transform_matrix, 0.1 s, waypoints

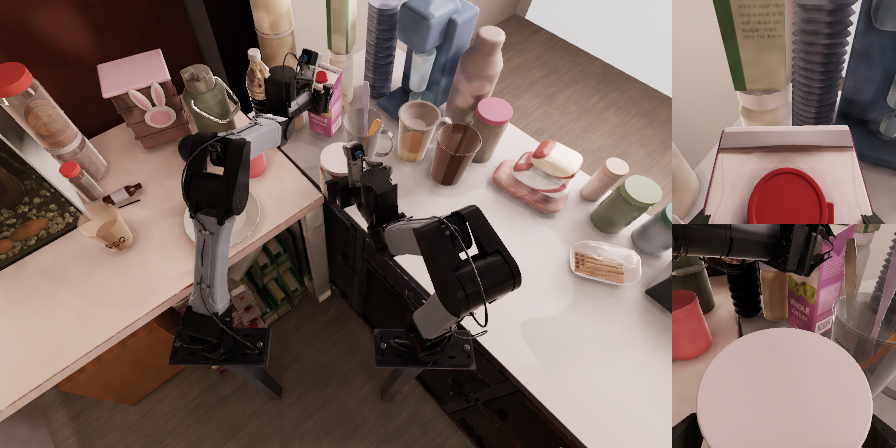R 376 -48 135, 88 40 -26, 41 -91 -1, 92. L 628 13 177, 85 -48 -22, -49 -87 -1, 68. Camera -190 -46 849, 51 2 -86, 1 -100 -1
right matrix: 0.243 0.407 0.881 0.376 0.094 -0.914 0.396 -0.048 0.966 -0.014 -0.260 0.135; gripper: 0.092
left matrix: 0.184 -0.494 0.850 0.628 -0.116 -0.869 -0.480 0.013 0.976 -0.010 -0.217 0.177; gripper: 0.068

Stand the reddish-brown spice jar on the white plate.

right matrix: 0.201 0.409 0.890 0.382 0.097 -0.913 0.397 -0.045 0.975 0.007 -0.223 0.150; gripper: 0.052
left matrix: 0.281 -0.487 0.827 0.621 -0.139 -0.873 -0.467 0.012 0.950 0.016 -0.313 0.123; gripper: 0.028
